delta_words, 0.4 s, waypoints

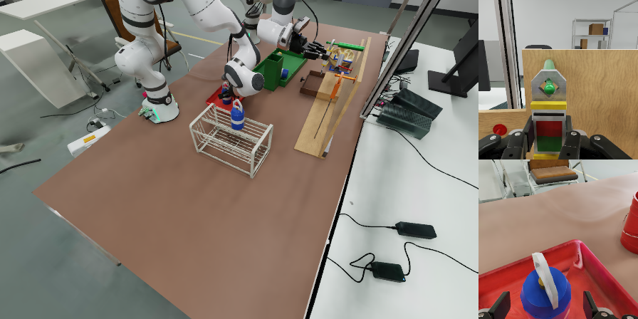R -81 693 987, -44 61 66, 83 1 56, 88. L 384 436 891, 84 12 -53, -53 -1 -85, 37. Camera 757, -1 80 59, 100 1 0

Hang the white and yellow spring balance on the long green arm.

R right 0 tipaway 0 close 39 L right 0 open 13
